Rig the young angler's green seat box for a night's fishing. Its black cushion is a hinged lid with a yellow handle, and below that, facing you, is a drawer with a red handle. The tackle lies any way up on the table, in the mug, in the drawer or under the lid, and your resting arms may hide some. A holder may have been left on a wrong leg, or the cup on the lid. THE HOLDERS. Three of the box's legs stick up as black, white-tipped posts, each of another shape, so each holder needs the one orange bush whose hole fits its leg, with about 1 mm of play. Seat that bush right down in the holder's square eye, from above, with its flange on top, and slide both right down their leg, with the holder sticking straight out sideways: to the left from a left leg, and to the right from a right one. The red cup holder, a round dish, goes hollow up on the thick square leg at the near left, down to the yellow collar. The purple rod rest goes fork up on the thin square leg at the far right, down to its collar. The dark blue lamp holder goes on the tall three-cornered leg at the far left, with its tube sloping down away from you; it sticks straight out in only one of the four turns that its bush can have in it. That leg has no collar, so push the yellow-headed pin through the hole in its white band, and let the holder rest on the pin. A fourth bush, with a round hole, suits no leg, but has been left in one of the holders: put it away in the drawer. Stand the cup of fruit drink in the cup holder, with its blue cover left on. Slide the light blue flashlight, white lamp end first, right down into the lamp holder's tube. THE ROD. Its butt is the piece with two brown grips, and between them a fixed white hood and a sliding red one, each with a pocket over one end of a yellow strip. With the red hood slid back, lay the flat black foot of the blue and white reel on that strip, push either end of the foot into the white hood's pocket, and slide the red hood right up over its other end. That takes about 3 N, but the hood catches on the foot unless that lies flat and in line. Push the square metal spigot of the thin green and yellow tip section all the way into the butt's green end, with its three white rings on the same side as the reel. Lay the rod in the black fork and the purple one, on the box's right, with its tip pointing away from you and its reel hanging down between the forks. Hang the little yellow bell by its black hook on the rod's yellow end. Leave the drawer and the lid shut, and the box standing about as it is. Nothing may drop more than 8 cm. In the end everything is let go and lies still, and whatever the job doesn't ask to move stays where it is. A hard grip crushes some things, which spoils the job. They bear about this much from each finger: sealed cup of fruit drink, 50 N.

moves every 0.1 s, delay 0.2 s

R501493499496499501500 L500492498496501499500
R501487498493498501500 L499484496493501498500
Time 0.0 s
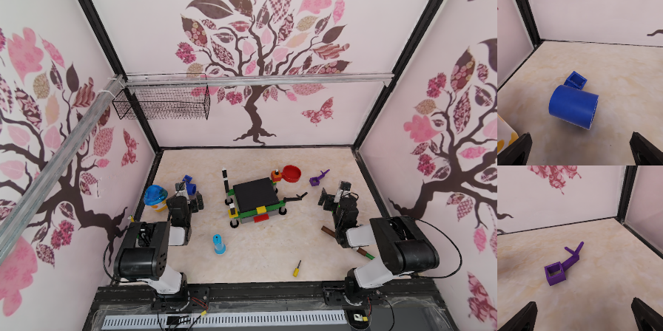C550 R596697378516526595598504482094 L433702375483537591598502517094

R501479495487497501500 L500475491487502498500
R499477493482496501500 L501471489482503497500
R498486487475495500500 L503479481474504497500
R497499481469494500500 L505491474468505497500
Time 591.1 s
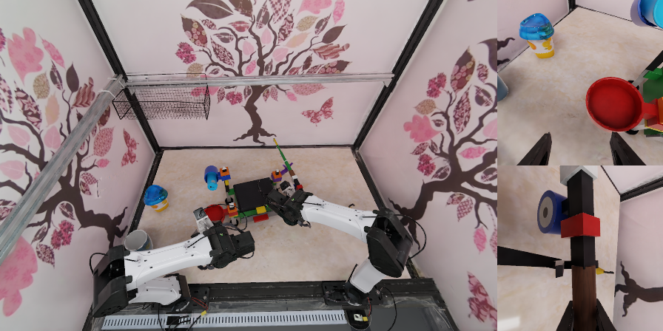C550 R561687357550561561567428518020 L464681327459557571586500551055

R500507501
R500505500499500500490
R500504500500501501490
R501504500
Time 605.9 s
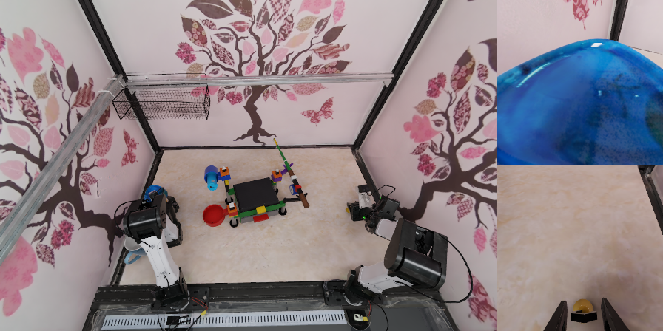C550 R617710369491561579599499512034 L399713373440527576579500562075

R499501500500499500491 L500500500500500500495
R499500500500500500491 L500500500500500500495
R499500500500500500491 L500500500500500500506
R499501500500500500495
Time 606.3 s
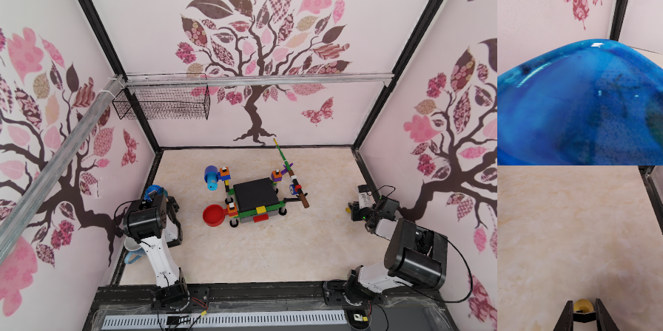C550 R617710369491561579599499512023 L399713373440527576579500562075

R499501500500500500495
R500500500500500500495
R500501500500500500506
R500501500
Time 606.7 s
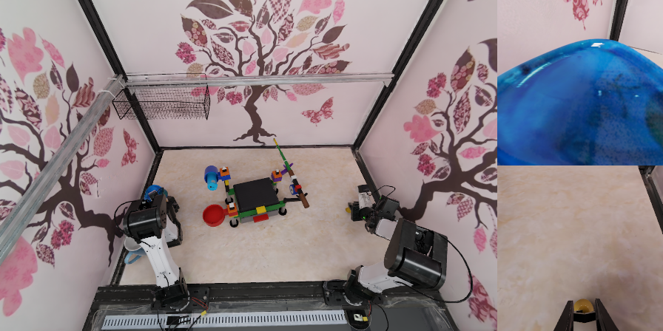C550 R616710369491561579599499512023 L399713373440527576579500562075

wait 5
R500495500 L500493500
R500490500 L501485499502500500500
R499480501 L502477499
R499471502 L502470499
R496466506 L501458503504500501500
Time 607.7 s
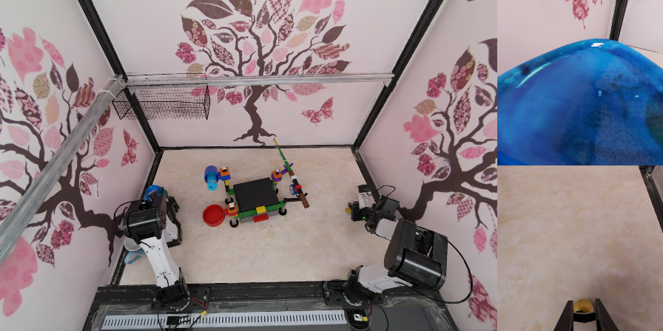C550 R616710369491562578599499512023 L399713373441528576579500562075

R493468508 L500447507508500502500
R490472508497501502500 L500439508510500503500
R491473508496502502500 L500437509511500503500
R492473507496504501500 L500437509510500503500
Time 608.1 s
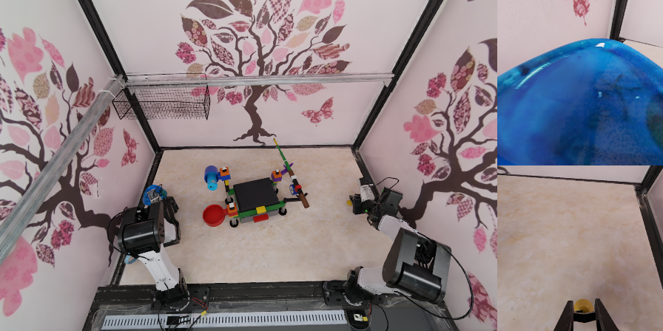C550 R614698372490559580599497515023 L400708370441534574579503561075

R493473508497504501500 L500436511510500503500
R496480504497504501500 L499444512510500503500
R500486501497504501500 L499452512510500503500
R502491499497504500500 L499461511509500502500
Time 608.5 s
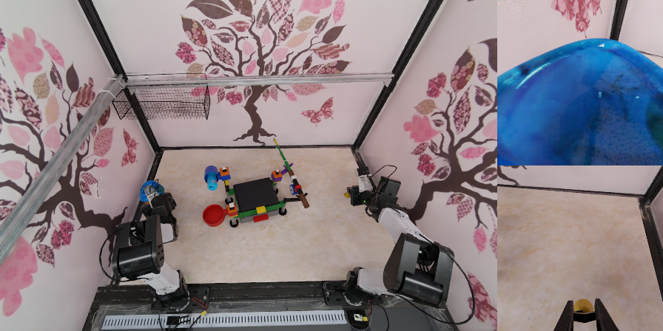C550 R610689377488559580599498516023 L400699369441534573579503562075

R501490500498504500500 L499462511509500502500
R501489501499503499500 L498456513512500503500
R503490501499503499500 L498451515515500504500
R504492500500503499500 L498450517516500505500
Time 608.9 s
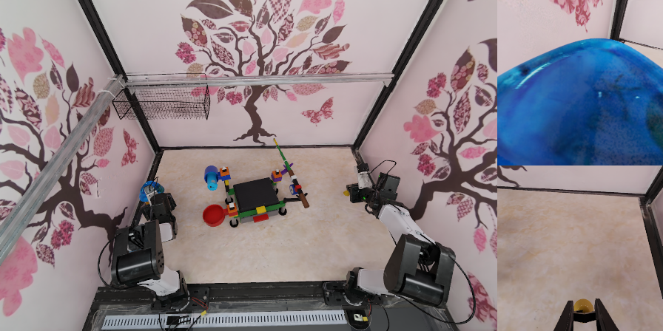C550 R609687377488561578599500515023 L400701368442540571579505561075

R504494499500503499500 L498450517516500505500
R504495499500503499500 L497450517517500505500
R504495499500503499500 L497454514516499504500
R503494499 L498468509512499503500
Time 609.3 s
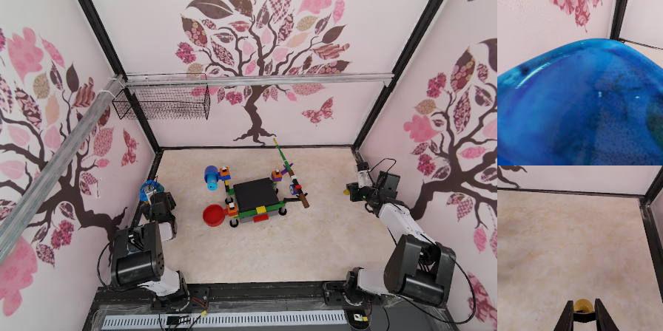C550 R609686378489561578599500514023 L400698369442539572579505561075

R502494500 L499483504507499502500
R501496500 L500495502
hold
hold
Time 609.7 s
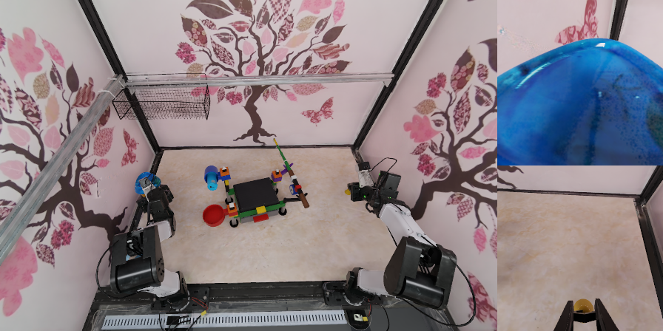C550 R610685377491561579599499512023 L399688372441528575579500562075

hold
L500503499
L500504499
L500504499
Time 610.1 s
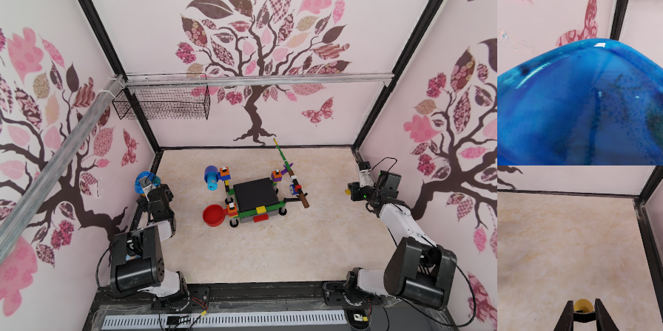C550 R610685377491561579599499512023 L399687372440526576578500562075

L500504500
L500503500
L500503499
L500503500
L500503500
L500503500
L500503499
L500502499
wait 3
R494502505498499500500 L498502498499502500500
R488504511497499501500 L496502496498504500500
R480498519 L500501494497509499500
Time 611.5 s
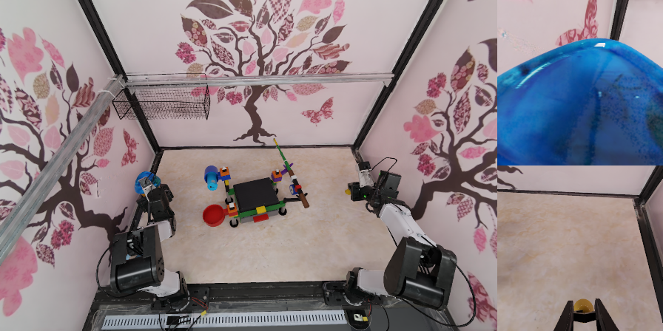C550 R610685377491561579599499512023 L399688372440527576578500562075

R476495525498500501500 L504500490496513499500
R483497519 L508499491496512500500
R484496520498502501500 L520492489498517501500
R483496521498502500500 L529487486498520501500
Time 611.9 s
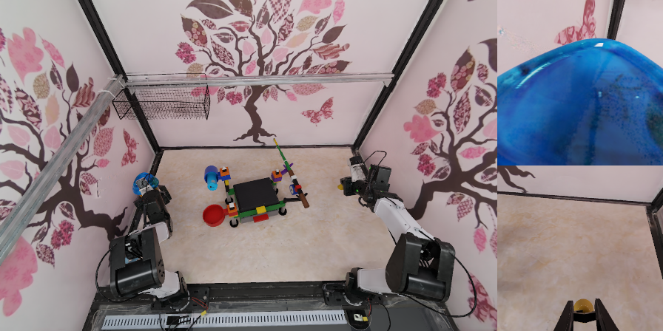C550 R601682383487561578598499517023 L398688371445529578582499558075

R484497520 L528488485498519501500
R482496520498501500500 L532488485498519501500
R483497520497502500500 L538493485497519500500
R484498520497502500500 L538500484495518500500
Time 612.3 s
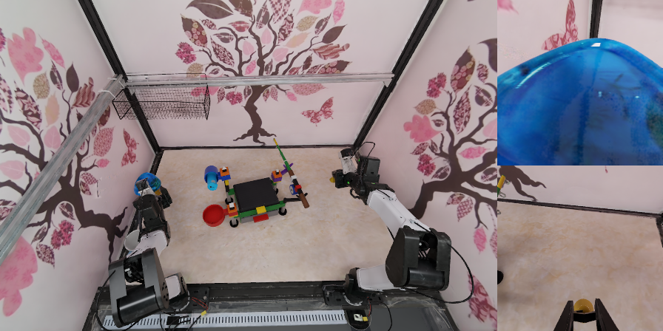C550 R593678389485560579598499520023 L404682367457527586589498545075

R481497522497502500500 L541501481495518500500
R480497523497502500500 L543501480495520500500
R483499520497502500500 L538503481495517500500
R482498521497501500500 L539503480496518500500
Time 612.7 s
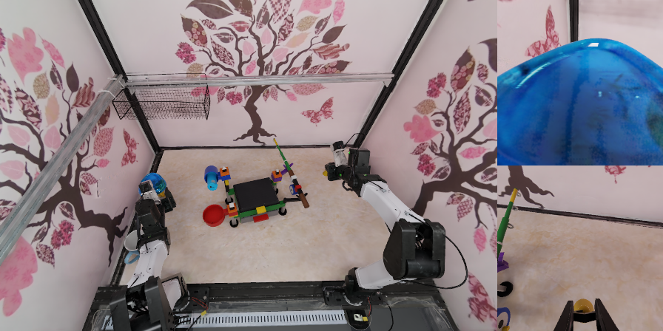C550 R586674396483560579598499521023 L413677362470526592595497532075

R480498522497501500500 L541503478495518500500
R484500520497502499500 L535506480495516500500
R482500520497501499500 L536499481496517500500
R482501520497502499500 L535495481497517501500
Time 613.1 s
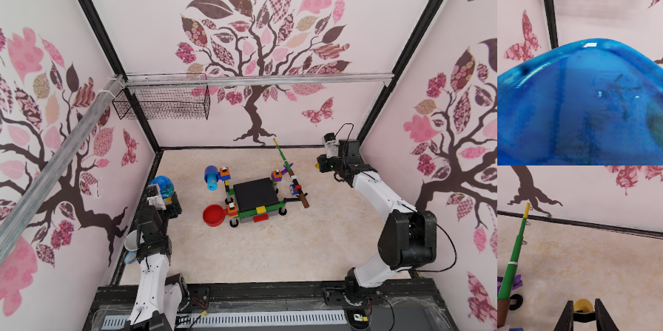C550 R577670403481559579597500523023 L423674356484525595598497518075

R484501521497502499500 L534494482498516501500
R480500523497501499500 L538489479499517501500
R478499524497501499500 L540488477499518501500
R483502521497501499500 L534489481499516501500
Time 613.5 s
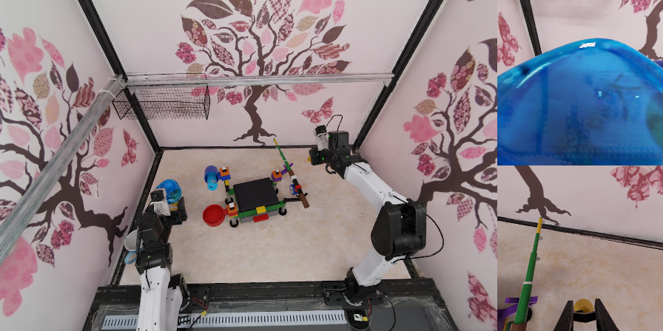C550 R569666409480558579597500525023 L432672350496525597600497505075

R480505519497501499500 L535490479499517501500
R477508518497502499500 L537491477499519501500
R480509517497502499500 L534494479499517501500
R475510516499502499500 L529503480498519501500
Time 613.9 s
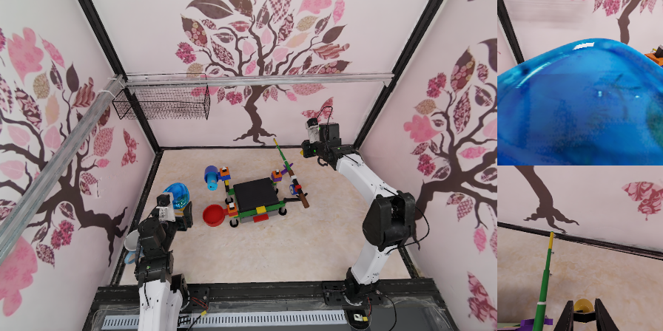C550 R561662416478557579596500527023 L441669344510525596600497491075

R472511516500503499500 L524509482498519500500
R476510516500504500500 L519512486498518500500
R472512516500504500500 L522511493500522501500
R471513517500504499500 L526511499501526501500
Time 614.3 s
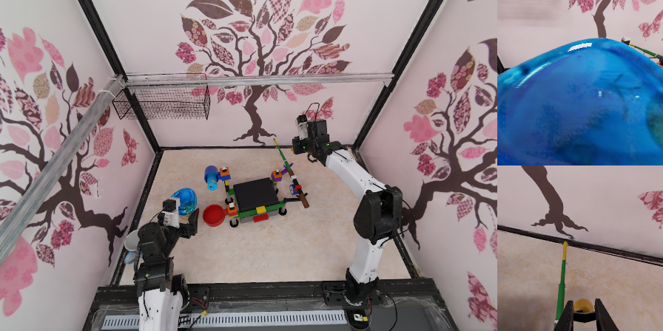C550 R551661420476556579596500529023 L448670339523525594597496477075

R479512515500504499500 L524509501501524501500
R476515517500504499500 L531503503503525501500
R475517520501505500500 L538498503506527501500
R480516520501505500500 L534496502506523501500
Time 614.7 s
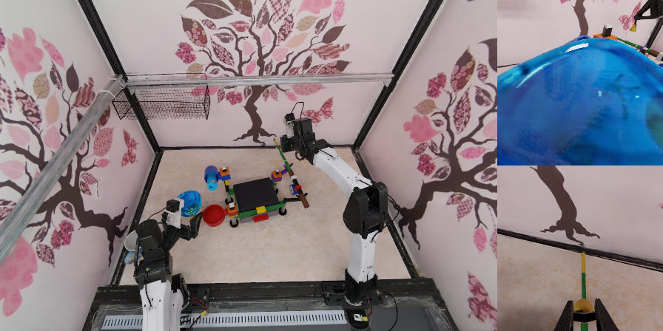C550 R540662423476554580596500529023 L452674339539528588592494462075

R482527522500504499500 L528497500506519501500
R485534525500504499500 L520497498506514501500
R491530524501504499500 L515498498505511501500
R492531522501503499500 L515499497503511501500
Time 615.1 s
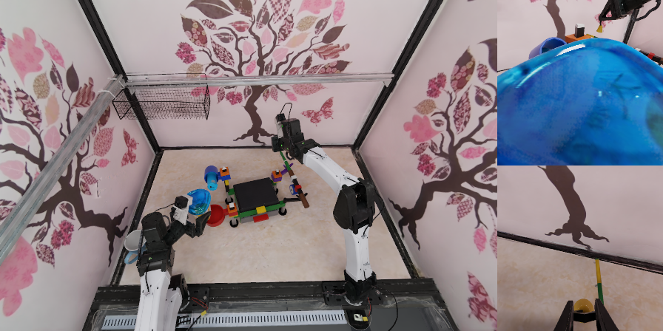C550 R532665427476554581596500528023 L459674341553526581584494446075

R492527520 L514502498502511501500
R496520522502503500500 L515503499501511501500
R502519522502503500500 L515501499502511500500
R505519519 L515499499503511500500
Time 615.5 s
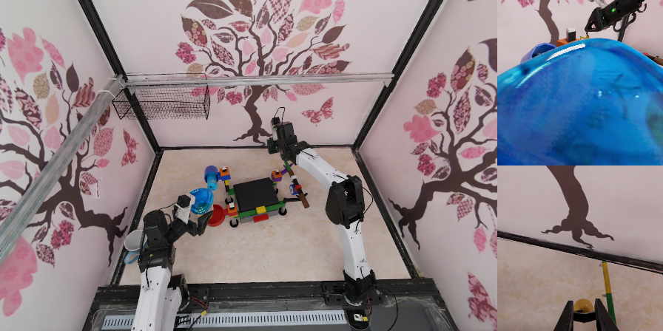C550 R528673432477555581596500528023 L461674343557525578581496442075

R506518518 L515497498503511500500
R504518518 L515496497503511500500
R504518518 L515495496503510500500
R505517516 L513493496504509500500
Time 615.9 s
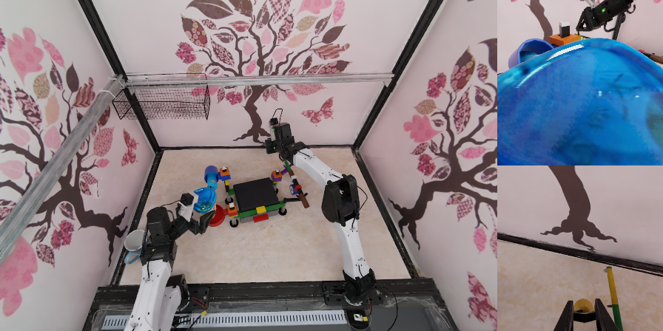C550 R527676435477554581596500527023 L463676344561526575578495438075

R506515516 L511492495504508500500
R507512516 L508493495503507500500
R507509517502502500500 L508494495503507500500
R508510516 L508494495503506500500
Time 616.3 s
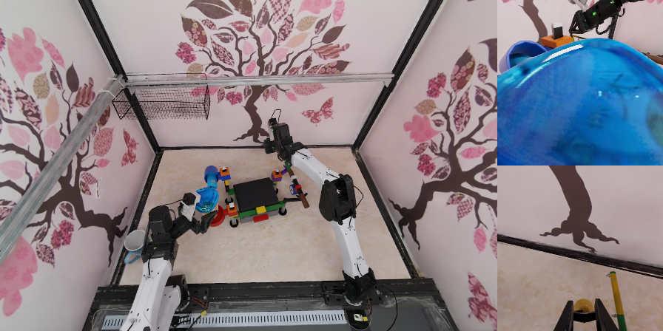C550 R526677437477553581596500527023 L465676344563526573576496436075

R508513513 L507494495503506500500
R508514511 L506494495502505500500
R508517508 L505495496502504500500
R508517508 L503496498
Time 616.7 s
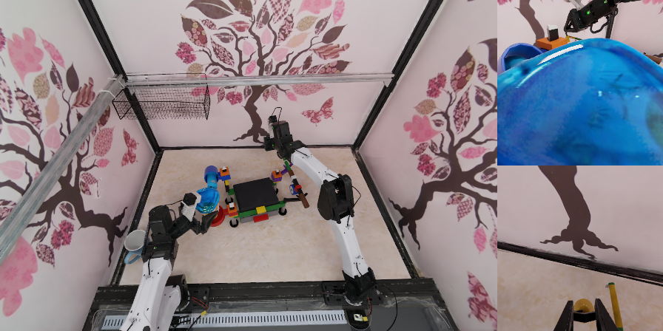C550 R526675440477551583596500527023 L466675344565525571574496433075

R508517508 L501497499
R508518507 L500497500
R508517506 L500498500
R505512503 L499499501
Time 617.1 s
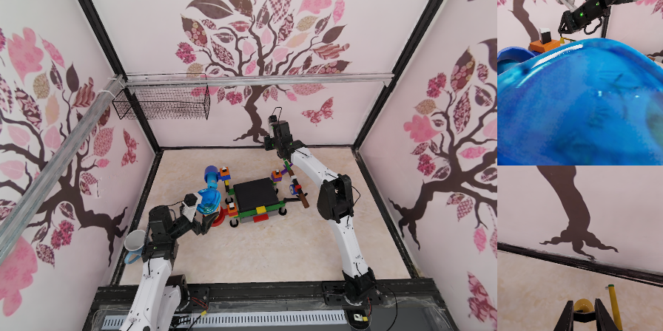C550 R526675440477550583596500527023 L467675343568524570572497431075

R502505501
hold
hold
hold
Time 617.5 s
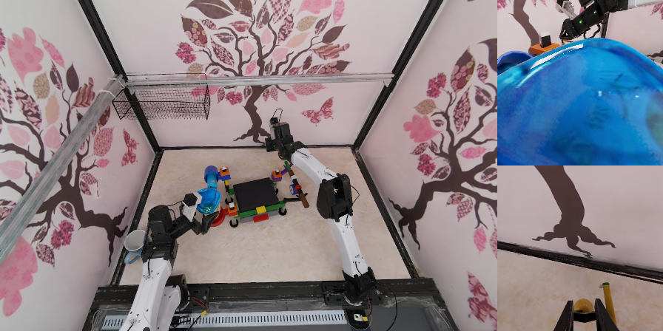C550 R528680442479553582597500525023 L467674343568523570572498431075

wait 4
R503504499499500499500 L499508502498498500500
R506508499496499499500 L498514504497497500500
R508508500496499499500 L499519505497497500500
R510507502496498499500 L499522504498497499500
R511507503496499499500 L499523502498498499500
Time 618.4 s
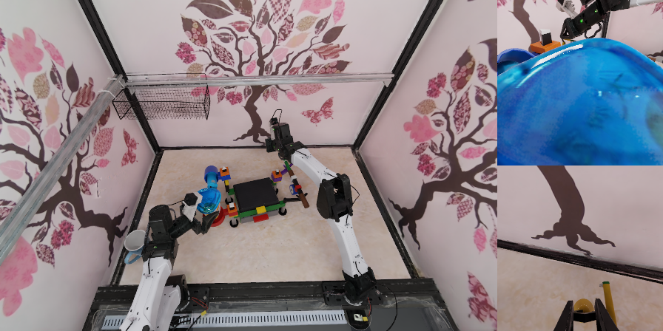C550 R529681442479553582597499526023 L467675344567524570573497431075

R509507503496498499500 L499523500
R505505502497498499500 L499519500
R502504501 L499517499
R501502500 L499514499
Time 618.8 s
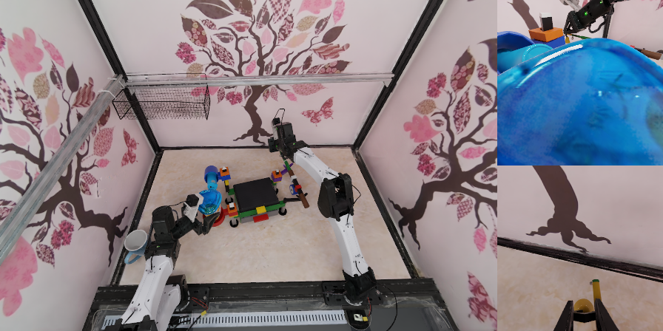C550 R532682442479556580596499526023 L467680345567525570573496432075

R499499502500500501500 L499511499
R499496503502500501500 L500509498
R499495504 L500510498
R499496504 L501508497499500500500
